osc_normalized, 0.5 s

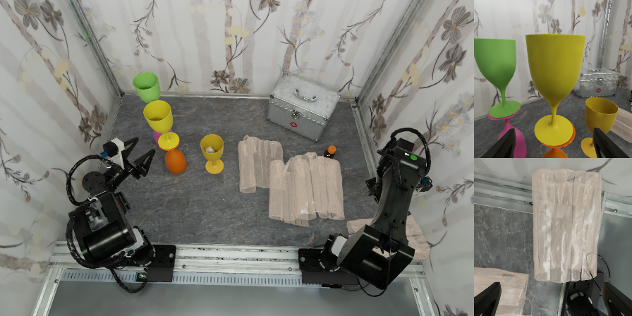R 124 -442 187, -13 -35 -93, -97 -15 19, 93. L 286 308 237, 80 -59 11, -59 -81 2, 74. Camera -190 9 951, 53 0 -85, 2 -100 1

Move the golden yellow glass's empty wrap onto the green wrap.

[0.016, -0.001, -0.189, 0.031, 0.080, -0.017, -0.80, 0.000, 0.000, 0.000, 0.000, 0.000, 0.000, -0.58]
